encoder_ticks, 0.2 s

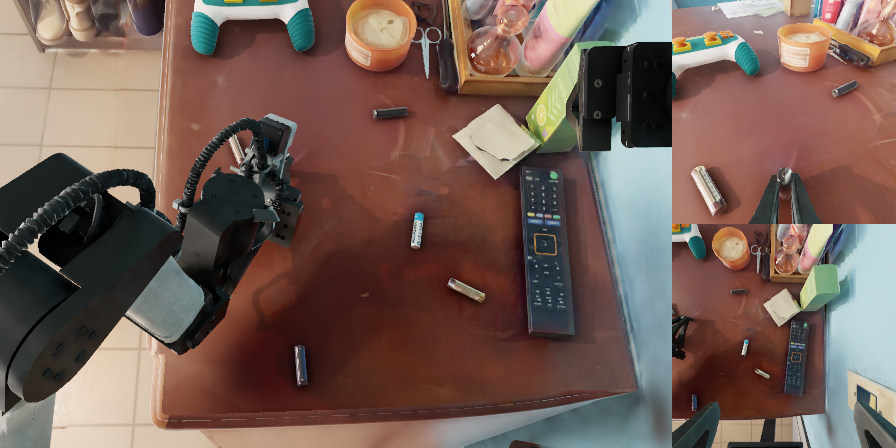R joints -13 78 98 -83 -5 -12, 280 -278 317, 47 -2 -88, 0 -100 2, 94. L joints -36 118 33 63 -11 -4, 381 -8 34, 84 -39 -37, -42 -91 -1, 9. Camera 10 -6 732, 39 -8 -92, -4 -100 7
1902,2932,3166,1103,1988,1910,94,1638,3395,2426,2765,1928,2005,9

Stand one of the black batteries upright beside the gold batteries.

1902,2932,3166,1103,1988,1910,94,1637,3396,2443,2778,1926,2007,0
